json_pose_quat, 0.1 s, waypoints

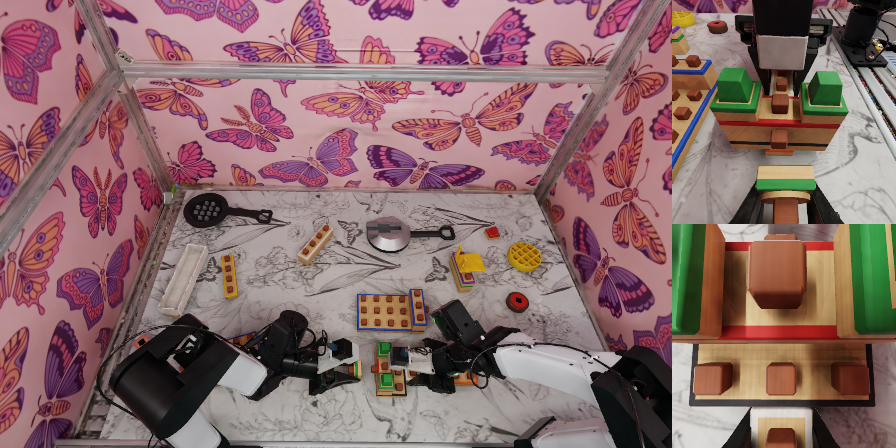R 173 -106 15, 3 53 -85, 100 -1 3, 31. L 169 22 47, 0 -91 -41, -100 0 0, 30. Camera -116 71 879, 64 -1 -77, 0 -100 1
{"right": {"position": [0.173, -0.106, 0.015], "rotation": [0.183, -0.682, -0.679, -0.203], "gripper": 0.031}, "left": {"position": [0.169, 0.022, 0.047], "rotation": [0.385, 0.595, -0.592, 0.385], "gripper": 0.030}}

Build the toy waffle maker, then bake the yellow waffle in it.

{"right": {"rotation": [0.187, -0.681, -0.678, -0.203], "gripper": 0.017}, "left": {"position": [0.170, 0.021, 0.049], "rotation": [0.386, 0.592, -0.591, 0.388], "gripper": 0.016}}
